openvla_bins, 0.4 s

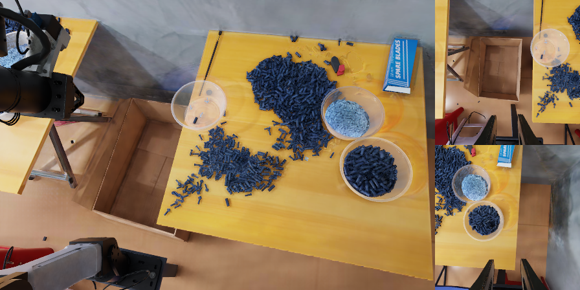R 397 8 418, 16 -6 99, 99 8 -15, 31. L -250 -80 527, 16 -7 98, 98 13 -15, 24. Camera 720, -11 -38 -92

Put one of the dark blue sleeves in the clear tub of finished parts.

90 133 152 114 123 110 77 141 143 141 117 125 119 48
